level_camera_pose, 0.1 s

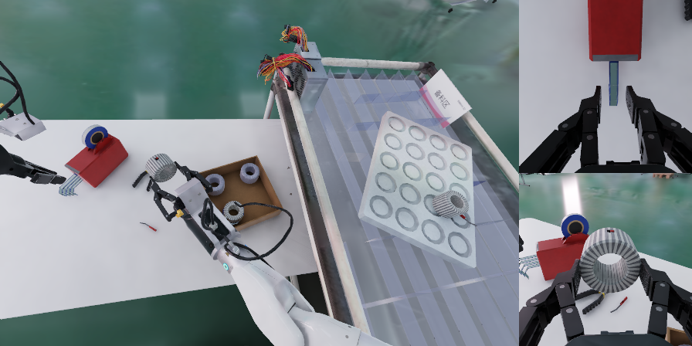R -155 523 266, -66 15 73, 74 0 67, 62. L -447 608 271, 12 97 23, 89 0 -45, 27. Camera 717, 14 87 47, 99 -15 0
R461631317434515573574500567062 L388652318512597523589500455027

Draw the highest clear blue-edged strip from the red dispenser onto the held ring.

R461631317434516573574500567045 L388652318512597523589500455026
